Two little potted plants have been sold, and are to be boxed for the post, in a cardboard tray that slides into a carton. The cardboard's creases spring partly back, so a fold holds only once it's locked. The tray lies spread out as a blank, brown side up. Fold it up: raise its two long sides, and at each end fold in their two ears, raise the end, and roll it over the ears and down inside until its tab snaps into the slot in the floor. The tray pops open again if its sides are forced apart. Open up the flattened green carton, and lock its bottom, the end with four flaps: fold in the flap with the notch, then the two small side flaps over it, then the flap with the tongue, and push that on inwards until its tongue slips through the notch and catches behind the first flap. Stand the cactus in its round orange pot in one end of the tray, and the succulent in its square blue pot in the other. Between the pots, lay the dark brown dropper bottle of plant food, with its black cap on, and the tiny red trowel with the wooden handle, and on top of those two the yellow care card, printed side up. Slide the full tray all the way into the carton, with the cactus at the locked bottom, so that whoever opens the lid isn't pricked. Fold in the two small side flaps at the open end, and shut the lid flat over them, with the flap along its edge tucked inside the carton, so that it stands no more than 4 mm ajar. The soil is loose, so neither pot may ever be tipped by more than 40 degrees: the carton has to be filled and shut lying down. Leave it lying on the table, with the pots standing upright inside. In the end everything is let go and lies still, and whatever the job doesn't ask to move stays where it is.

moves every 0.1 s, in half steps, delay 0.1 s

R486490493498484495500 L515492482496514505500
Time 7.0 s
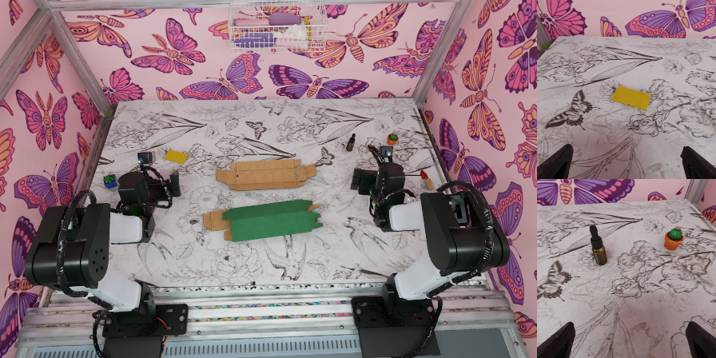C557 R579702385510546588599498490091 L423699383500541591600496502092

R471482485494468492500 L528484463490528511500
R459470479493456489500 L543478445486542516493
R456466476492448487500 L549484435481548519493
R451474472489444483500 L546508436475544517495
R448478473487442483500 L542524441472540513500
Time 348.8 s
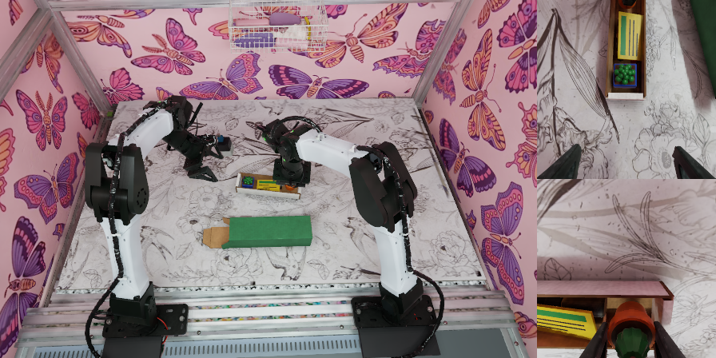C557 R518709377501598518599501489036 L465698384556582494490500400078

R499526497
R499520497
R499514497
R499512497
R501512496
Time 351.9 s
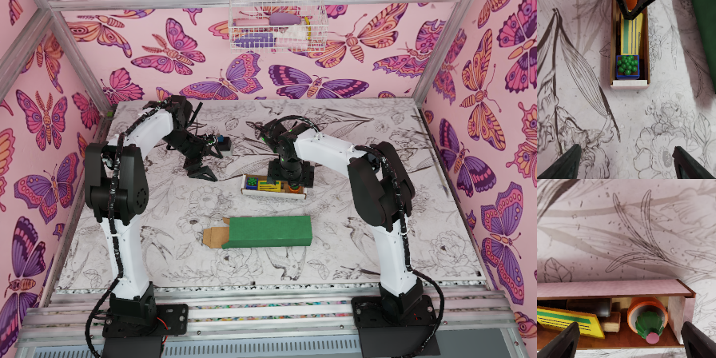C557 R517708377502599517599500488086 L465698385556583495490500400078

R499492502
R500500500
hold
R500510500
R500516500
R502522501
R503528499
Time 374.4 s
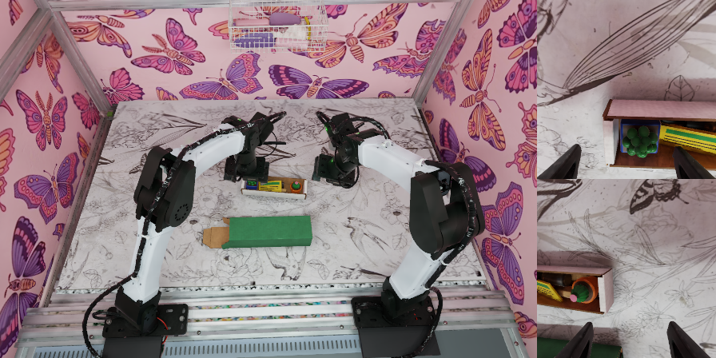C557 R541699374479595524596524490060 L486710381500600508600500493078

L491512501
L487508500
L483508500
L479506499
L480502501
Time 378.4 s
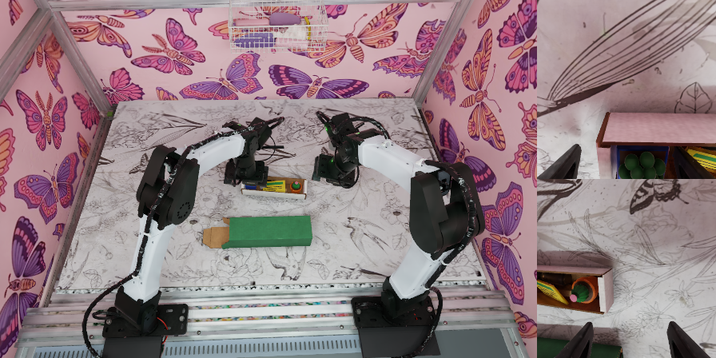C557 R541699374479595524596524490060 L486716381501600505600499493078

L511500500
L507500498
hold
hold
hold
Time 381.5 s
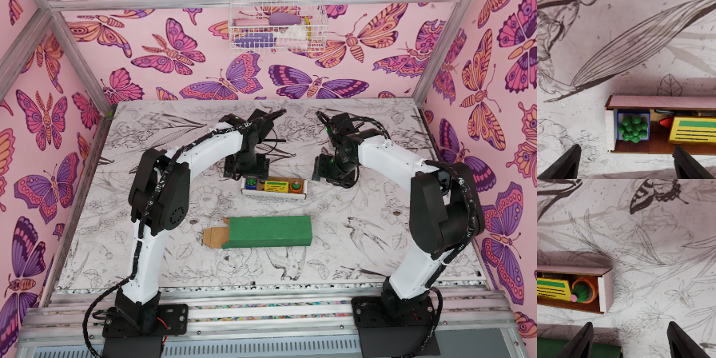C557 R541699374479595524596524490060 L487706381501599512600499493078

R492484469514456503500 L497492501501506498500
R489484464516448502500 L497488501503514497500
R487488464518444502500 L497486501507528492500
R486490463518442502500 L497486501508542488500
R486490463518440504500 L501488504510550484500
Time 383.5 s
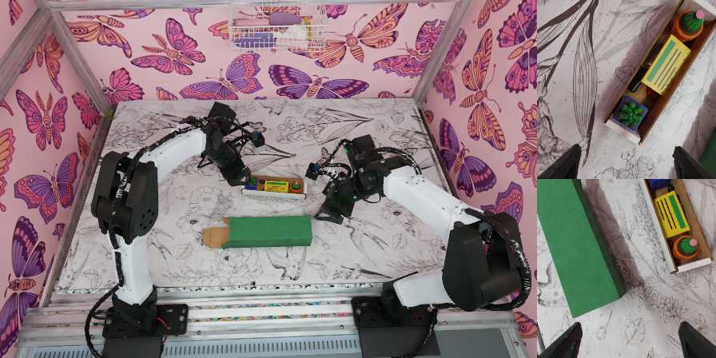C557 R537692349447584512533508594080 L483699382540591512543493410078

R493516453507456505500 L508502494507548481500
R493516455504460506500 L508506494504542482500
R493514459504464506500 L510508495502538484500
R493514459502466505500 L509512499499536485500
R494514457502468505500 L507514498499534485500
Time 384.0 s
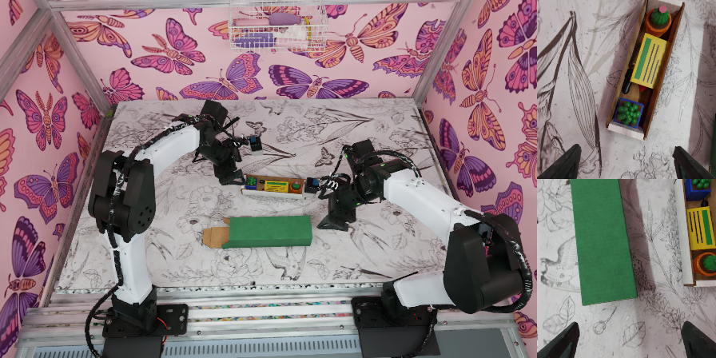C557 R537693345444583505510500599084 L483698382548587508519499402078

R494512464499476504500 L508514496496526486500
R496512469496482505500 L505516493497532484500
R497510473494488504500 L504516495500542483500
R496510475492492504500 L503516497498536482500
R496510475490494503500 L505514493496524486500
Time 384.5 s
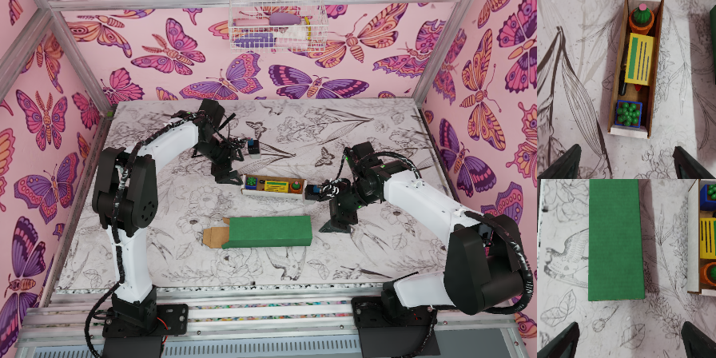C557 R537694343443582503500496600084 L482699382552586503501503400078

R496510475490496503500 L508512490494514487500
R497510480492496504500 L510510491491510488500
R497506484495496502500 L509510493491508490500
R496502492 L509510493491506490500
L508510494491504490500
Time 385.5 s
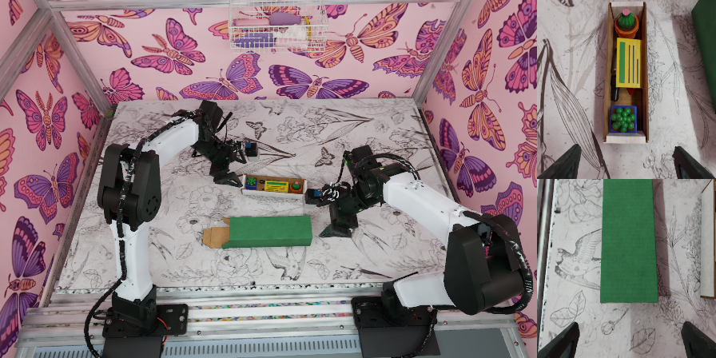C557 R536695340442581499498500600084 L483700381556582495492500400078

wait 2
R472512501500500500505 L504516501
R445522499500500500505 L508532503
R446522502 L509534503
R442528513501508498500 L512546502
R441528522503512499500 L511552498
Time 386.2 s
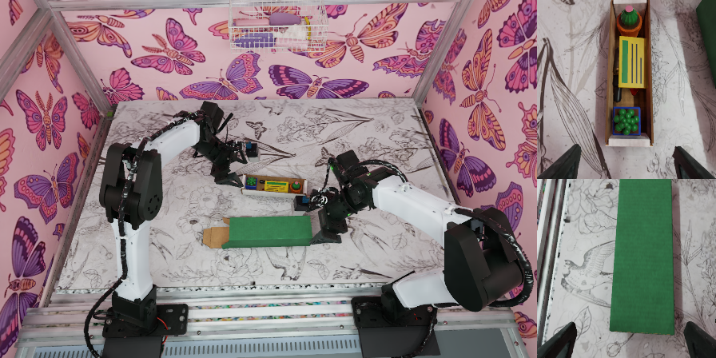C557 R529697337441581494492501600088 L483702382557582496492501400078

R446526521503510499500 L511546498
R466538524503512497500 L512546496
R485544529505512498500 L511542498
R493550525505510498500 L510540495
R494536521507508498500 L508534494
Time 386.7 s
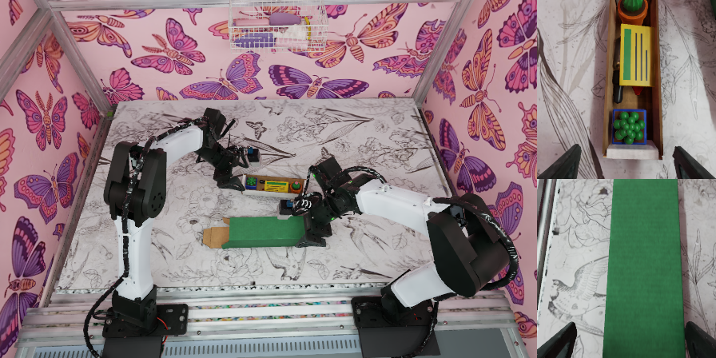C557 R521704337442581494494503600088 L484709383557582496492501400078

R494526523506508500500 L507530492
R492522523508506501500 L507528492
R494526521506506500500 L508528490
R496526518505506498500 L508528490
R496524518505506498500 L508528490
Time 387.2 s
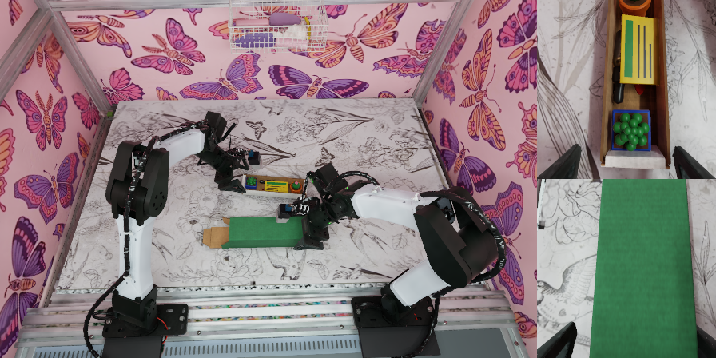C557 R520709338441581495495502600088 L484712384557582497492501400078

R496522518505506498500 L506526489
R496524518505506498500 L506528489
R498520516505506498500 L506524489
R498514516505506498500 L506522489
R498508516504506499500 L506518489
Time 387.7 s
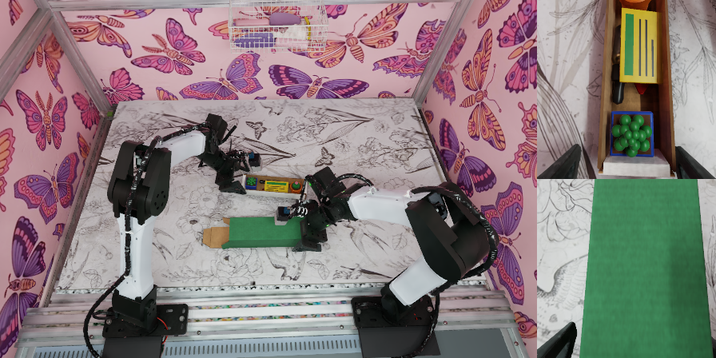C557 R520712338441581495495502600088 L485714384557582497492501400078

R501506515503506499500 L504516489
R502508513503504497500 L505516487
R502508513503504497500 L505516487
R502506511 L504514489
R501502509503504499474 L501508496499498502468
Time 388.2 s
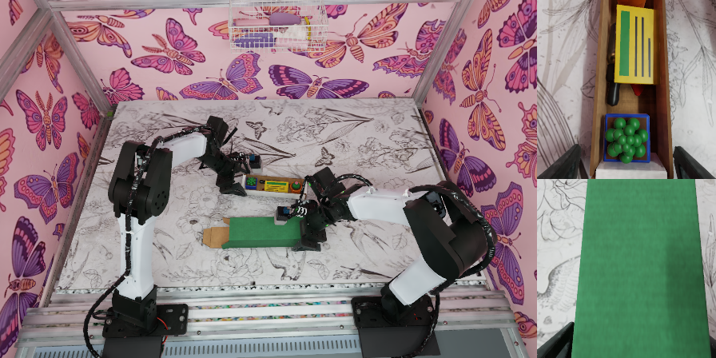C557 R520713339442581497495501600088 L485716382557582496492500400078

R500500506502502501474 L499504502499498502468
R501500504500502500486 L497502503499498502483
L497502503502500501493
L497502503502500501493
L497502503502500501493
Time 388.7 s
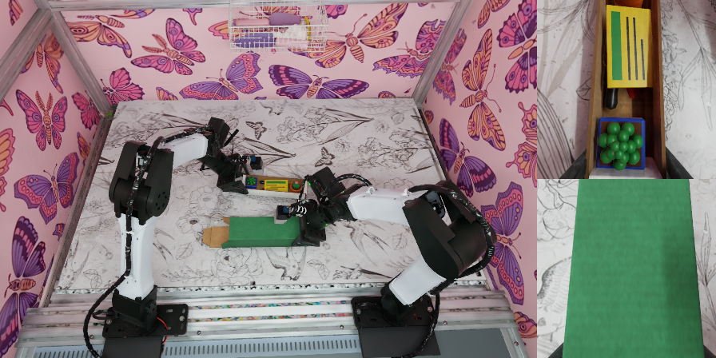C557 R520713340442581498497500600067 L486716382557582495492500400054

R500500500500500500506
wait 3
R516500502500502500500 L495470502
R533500503500504500500 L492442499
R533500501 L494438500
R542502496501504498500 L468430499
R548502492499504497500 L443422499
R540502489 L447424500
R544502490 L437428503506502496490
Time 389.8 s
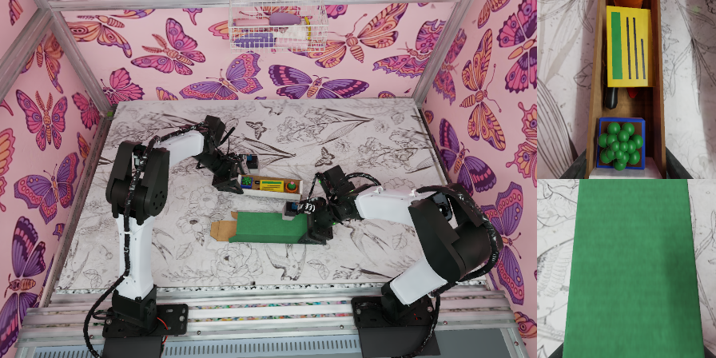C557 R525713342441581502503500600067 L480714381554584494493497400054

R546502489499500497500 L435436498506504494490
R543500488 L451442495506506494490
R544500484499500497500 L445442493506506494504
R545500482499500496500 L437444492508506494500
R540500484 L450446491506506494490
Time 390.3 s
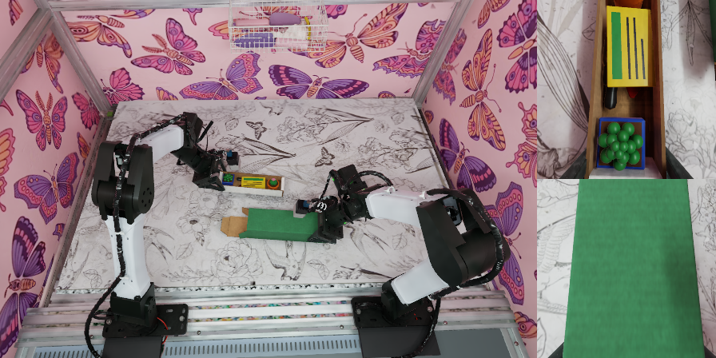C557 R533713343441581504506500600067 L467712382553585494494497400054

R541500485497498497500 L440450489506504496490
R545500486499498497500 L435452485506506496490
R539500486 L450452486504506495504
R525504483 L440452483504506495500
R509508480496494499500 L436452482504506495490
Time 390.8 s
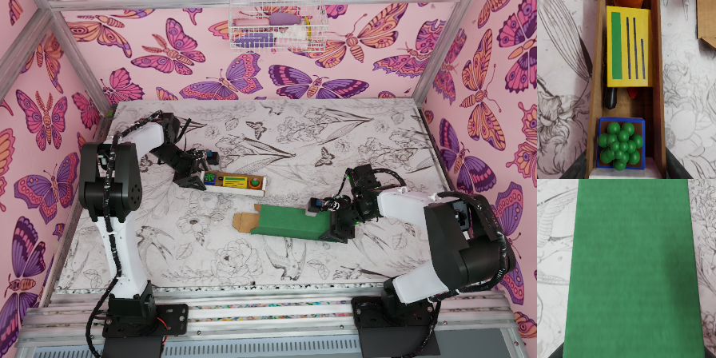C557 R540713344442581507510499599067 L453712382552585495495498400054

R505508480496494499500 L451452483504506495490
R503508480496494499500 L448452469505504498490
R503508480496494499500 L448452454505504498504
R505508480496496499500 L465452456504504495500
R505508480496496499500 L479454439504504495490
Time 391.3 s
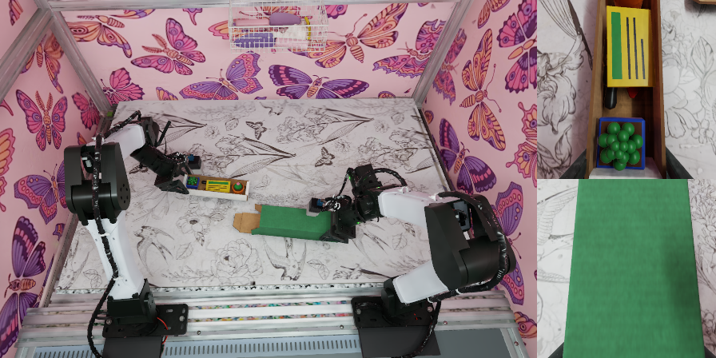C557 R540713344442581507510499600067 L441712379550586495494498400054

R505508480496496499500 L493458425503504497490
R505508480497496497500 L501460432503504497490
R504508482 L511458440506504496504
R505508485 L514462450508502496500
R507508487495500496500 L516468442506500496490
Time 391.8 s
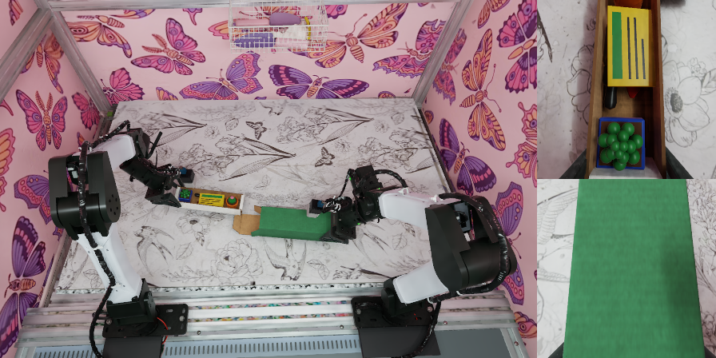C557 R540713343441580507508497600067 L438710367549587494493498400054

R506508489495502496500 L514468456
R505508491495502496500 L512470466504500495490
R505506491495502496500 L513470475506500496504
R507506492495502496500 L515470471506500496500
R507506492495502496500 L515470471504500495490
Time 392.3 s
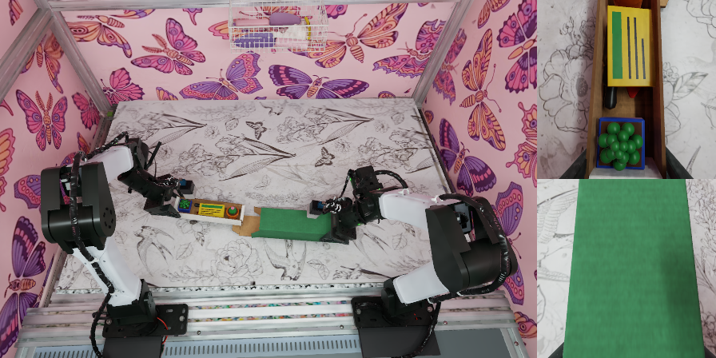C557 R540713343440580507507497600067 L439710359549587495493498400054

R505506491495502496500 L514470478
R505506491494502498500 L514470478
R505506493494502498500 L514470478504500495504
R505506493494500498500 L516472478
R503506492 L515472482504500495490
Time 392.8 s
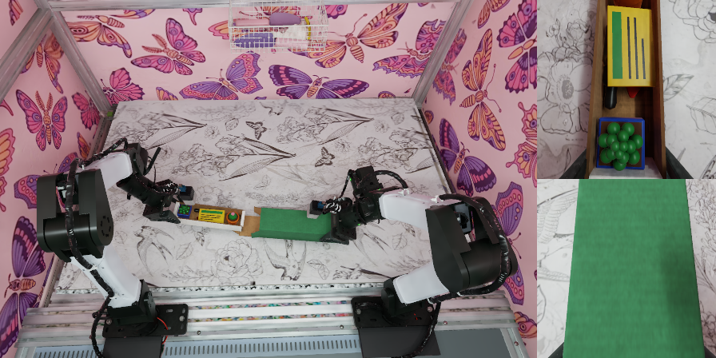C557 R540713343440580507507497600067 L439710354548588495493499400054

R503506492 L515472488
R503506492 L513472492
R504506495 L513472494502500494504
R504504495 L513472494
R503504497 L513474492500500494490
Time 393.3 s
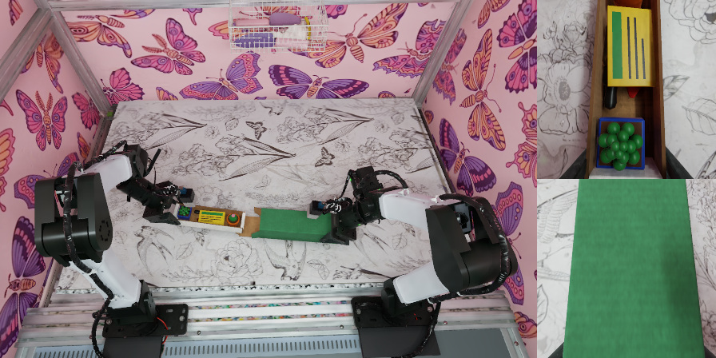C557 R540713342440580506508498600067 L439709353548588497493500400054

R502504494 L512482491498500495490
R501504496 L511488493496500494490
R501504496 L508492496498498495504
R503504497 L506494502
R503504497 L502496505501500496490
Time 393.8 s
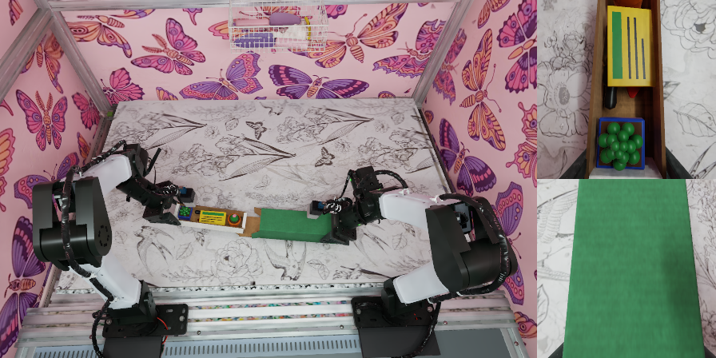C557 R540713342440580506508498600067 L441707352549587496493499400054

R503504497 L501496504
R501504496 L501498504
R501504496 L498498506502500501504
R501504496 L498500506
R503504497 L498500506502500501490
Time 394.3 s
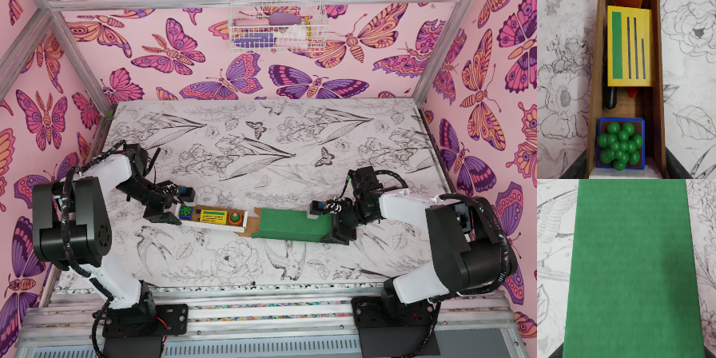C557 R540713342440580506508498600067 L441706352550586496493499400054

R503504497
R501504496
R501504496 L497502501500500500504
R501504496 L503508503
R503504497 L508516503500500500490
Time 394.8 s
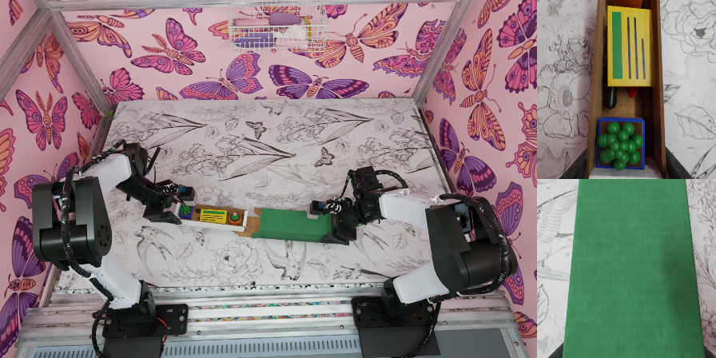C557 R540713342440580506508498600067 L441706352550587496493500400054

R503504497 L511524504
R503504497 L514530503
R501504496 L518532498497500501504
R501504496 L522530493
R501504496 L524526492494500500490
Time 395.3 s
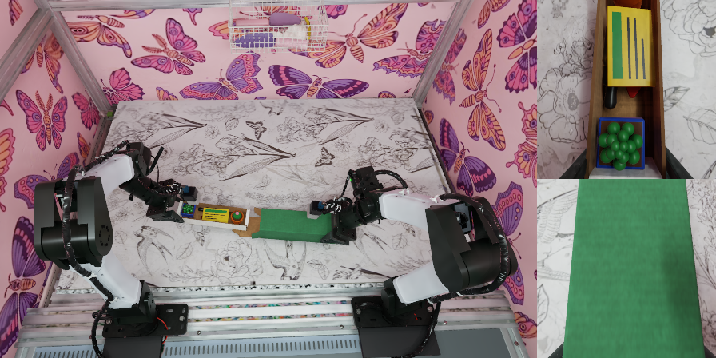C557 R540713342440580506508498600067 L442707354550587498492502400054

R503504497 L524524492
R503504497 L522526491494498500490
R503504497 L523526489494496500504
R501504496 L526524488494496500500
R501504496 L527520489494496498490
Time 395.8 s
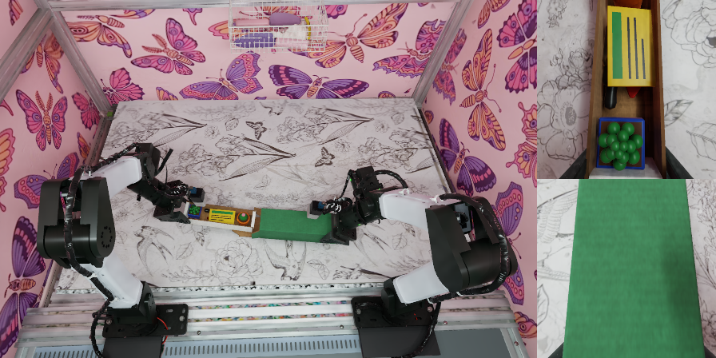C557 R540713342440580506508498600067 L447709354549587498491502400054

R501504496 L527518489
R503504497 L525516490
R503504497 L522514491498498499504
R503504497 L522510493
R501504496 L519510494498498499490
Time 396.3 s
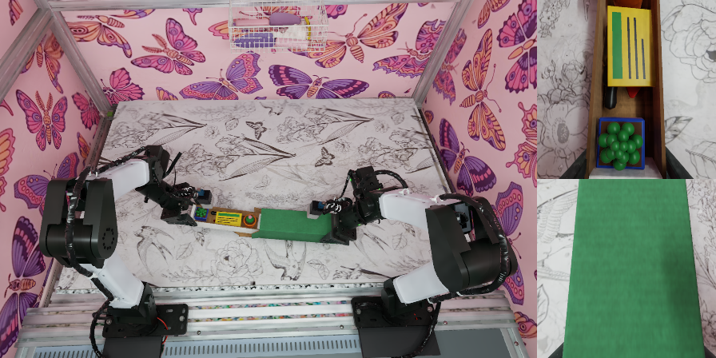C557 R540713342440580506508498600067 L452710352550587496491500400054

R501504496 L519508494
R501504496 L515508495
R503504497 L510508495500498500504
R503504497 L506508494
R503504497 L504508495500498500490
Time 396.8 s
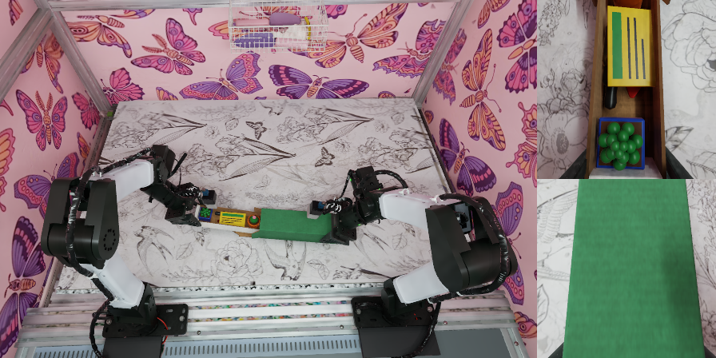C557 R540713342440580506508498600067 L454710352550587496492500400054

R501504496 L502508494
R501504496 L502508494
R501504496 L502506494500498500504
R503504497
R503504497 L501498503503500499490
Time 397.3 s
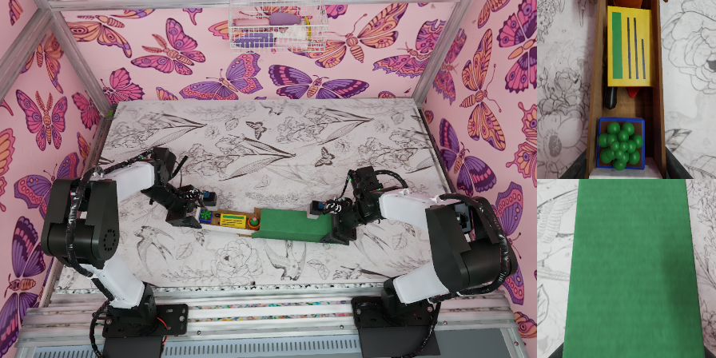C557 R540713342440580506508498600067 L454712351550587495493499400054

R503504497
R501504496
R501504496 L500500500500500500504
R501504496
R503504497 L522502497500500500490
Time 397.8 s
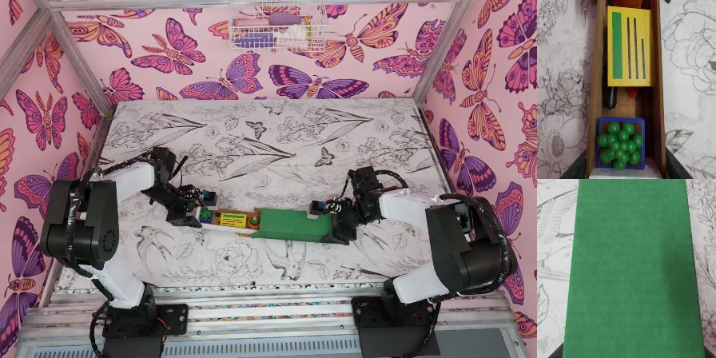C557 R540713342440580506508498600067 L454711352550587496493500400054

R503504497 L546504495
R503504497 L564504493499500497490
R501504496 L570504495499498497504
R501504498 L565504498
R503504499 L561506496499494497490
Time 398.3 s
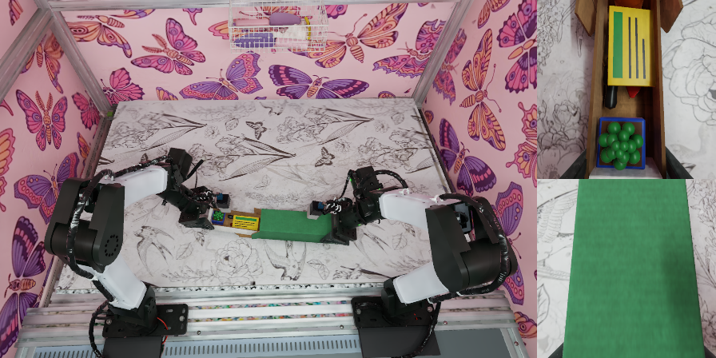C557 R540713342440580505507498600067 L464712350550586496490501400054

R503504499 L558506497499494497490
R503504499 L556508497498494499490
R503504499 L559508500498494499504
R503504499 L557510501
R502504501 L539512503498496499490
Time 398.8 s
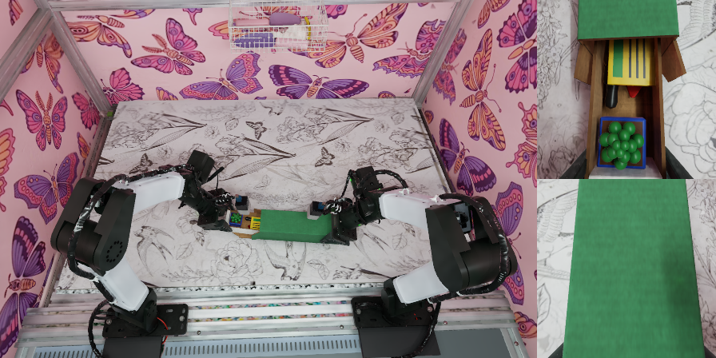C557 R540713342440580505506498600067 L477711348552585496491501400054

R504504501 L532514505
R504504501 L530514506
R502504501 L531514507499498502504
R502504501 L531512509
R502504501 L522510510501498503490
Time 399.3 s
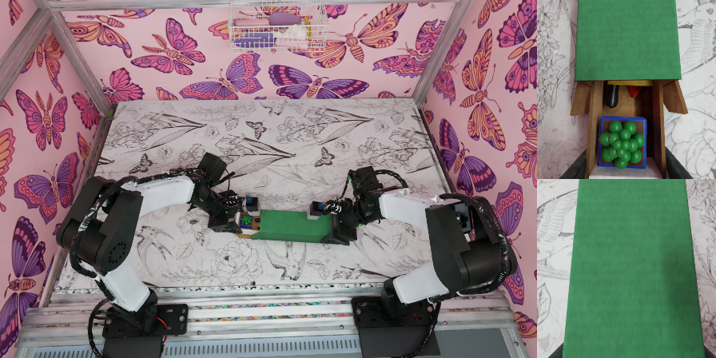C557 R540713342440580505506498600067 L483712347554584496493500400054

R504504501 L517514510500500500490
R502504501 L515520512501500496490
R504504501 L512520513501500496504
R502504501 L514520509502500494500
R504504501 L514524507501500492490
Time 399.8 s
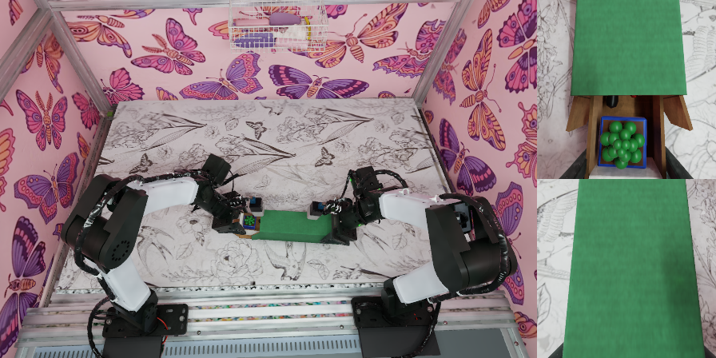C557 R540713342440580505506498600067 L485713347555584495493499400054

R502504501 L513522507500500494490
R502504501 L510520508
R502504501 L507514509501500498504
R504504501 L506512508
R504504501 L504514506500500500490
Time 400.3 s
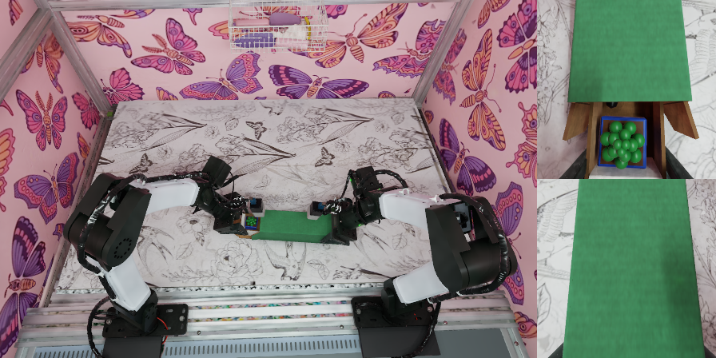C557 R540713342440580505506498600067 L487714347557582495493499400054

R502504501 L504514506
R502504501 L504512506
R502504501 L502506505502500501504
R504504501 L499504504
R504504501 L499504502501500503490
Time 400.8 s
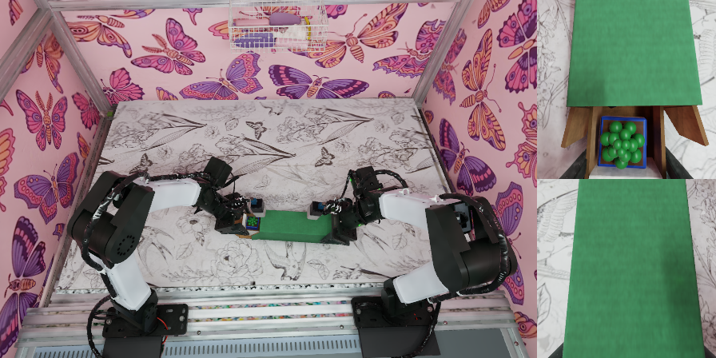C557 R540713342440580505506498600067 L487716348558581495492499400054

R504504501 L497502501
R502504501 L497502501
R502504501 L497502501499500502504
R502504501 L497502501
R502504501 L497502501499500502490
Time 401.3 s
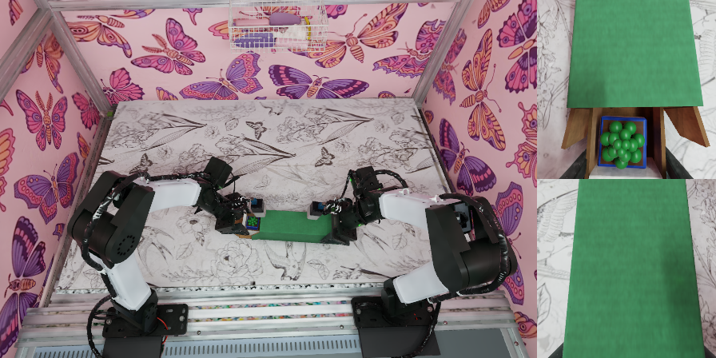C557 R540713342440580505506498600067 L488716348558581495492499400054

R502504501 L497502501
R504504501
R504504501 L499502504501500503504
R504504501 L499502504501500503516
R502504501 L497502501501498503515
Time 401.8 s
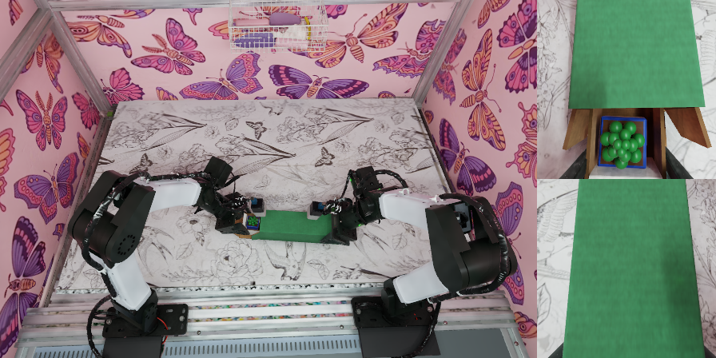C557 R540713342440580505506498600067 L488716348558581495492499400056

R502504501 L497502501502498501510
R502504501
R502504501
R502504501
R504504501 L482494496499498497500
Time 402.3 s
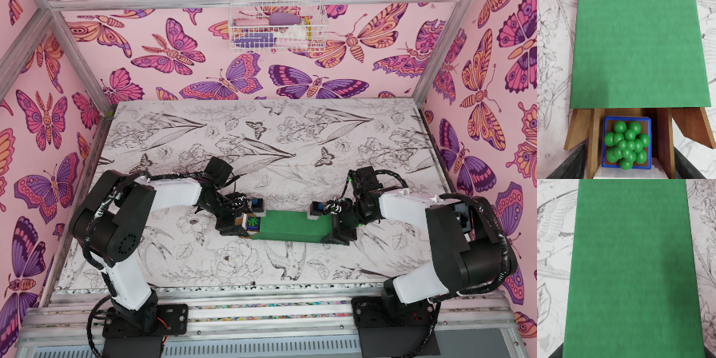C557 R540713342440580505506498600067 L488716349558582495492500400068

R504504501 L468488495498498493500
R504504501 L457482495498498489500
R502504501 L457476495499500485500
R502504501 L472476490499502485500
R502504501 L480478484499504485500
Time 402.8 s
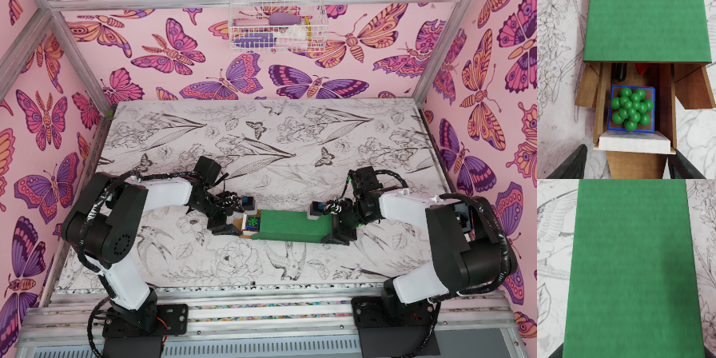C557 R540713342440580505506498600067 L481716350559580498496500400068

R504504501 L483478483499506485500
R502504501 L482478485498504487500
R502504501 L483478488498504487500
R502504501 L488480485498504489500
R504504501 L495484485498504489500
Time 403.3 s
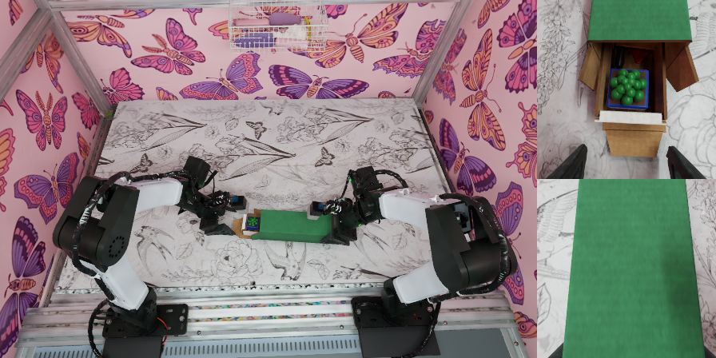C557 R540713342440580505506498600067 L478714349562578498496501400068

R504504501 L498486487497504490500
R504504501 L501490485495504483476
R502504501 L504492489496502475476
R502504501 L506496489496502471464
R502504501 L510498491497504467476
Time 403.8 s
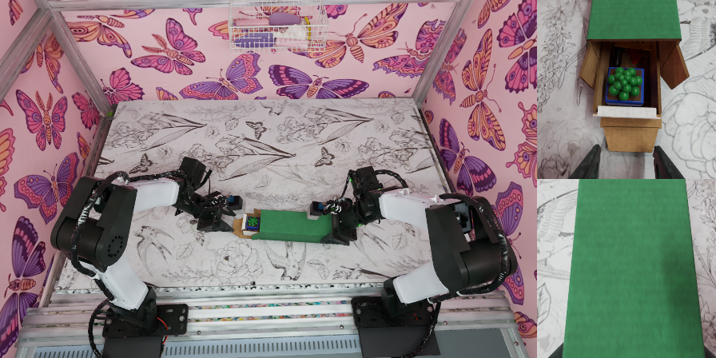C557 R540713342440580505506498600067 L477714348567574497495500400039

R504504501 L511498493497504473487
R502504501 L508496494499504480500
R502504501 L506492494499504485500
R502504501 L505494493498502489500
R504504501 L503496492497502490500
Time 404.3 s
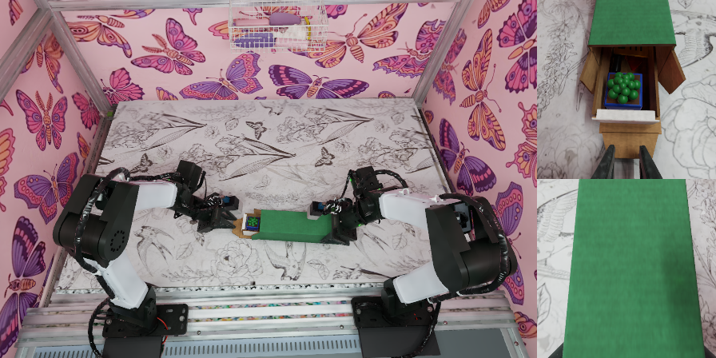C557 R540713342440580505506498600067 L478714348573568497495501400021

R504504501 L501498492496502492500
R504504501 L500498494496502492500
R502504501 L500500494
R502504501 L500500494
R502504501 L499500496
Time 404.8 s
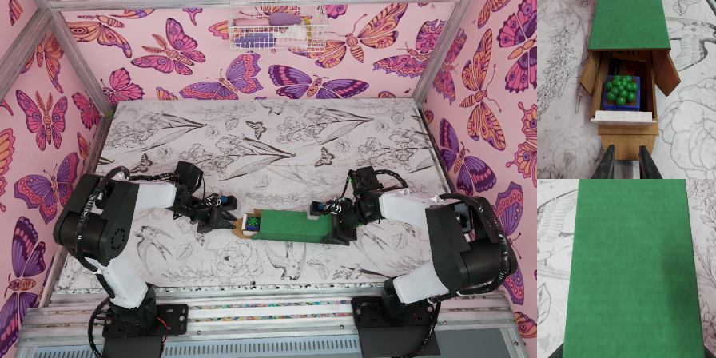C557 R540713342440580505506498600067 L478713348576565495494500400021

R504504501
R504504501
R502504501
R502504501
R502504501
R504504501 L517502500
R504504501 L533504501
R504504501 L548506502501498503500
R502504501 L554508502
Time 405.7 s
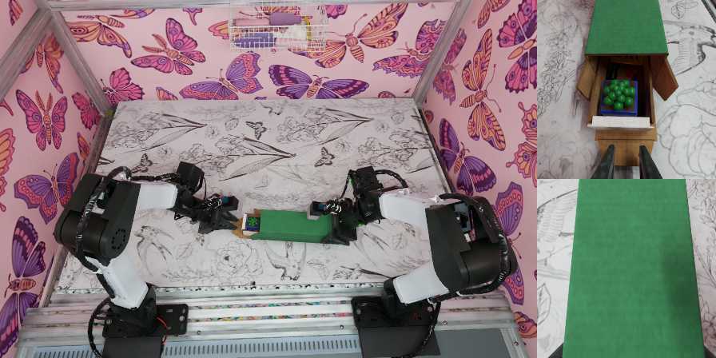C557 R540713342440580505506498600067 L480713347577564494493499400021

R502504501 L550506507503494503500
R502504501 L545506510503492503500
R504504501 L543506509503492503500
R502504501 L543506509503494503500
R502504501 L543506511503494503500
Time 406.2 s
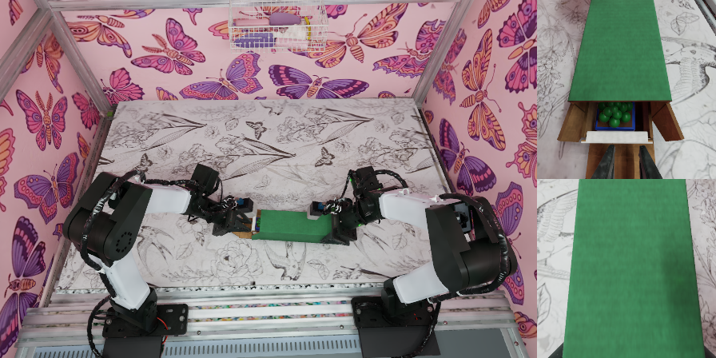C557 R540713342440580505506498600067 L489714345577564493493498400021

R502504501 L538504512503494503500
R504504501 L535500515506494502500
R504504501 L527498518508494503500
R504504501 L524496521508494501500
R502504501 L524496521508496501500
